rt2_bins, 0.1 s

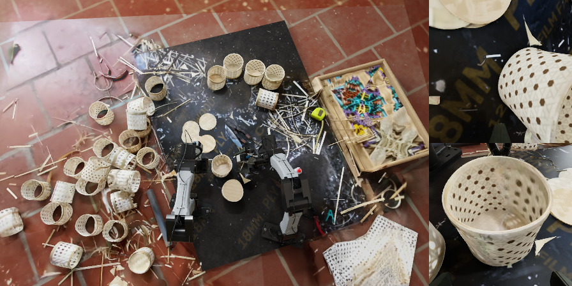R 259 70 68, -34 81 -47, 92 40 2, 83. L 195 217 88, 28 -31 -91, 26 -89 38, 0. Camera -30 97 1423, 25 8 -96, 29 -96 0

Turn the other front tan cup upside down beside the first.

0 127 136 123 129 127 127 29 129 127 120 128 128 128 255
